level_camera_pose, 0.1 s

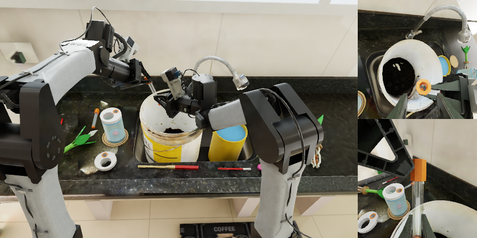R -53 481 576, -83 20 52, 54 5 84, 13. L -96 422 583, 59 64 49, 81 -50 -31, 41. Camera 702, 3 71 70, 100 -4 0
R487620394417520552554505584013 L476605396559564549581450469041

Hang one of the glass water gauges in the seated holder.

R487620394417520552554505584007 L477606398558565549581449471040
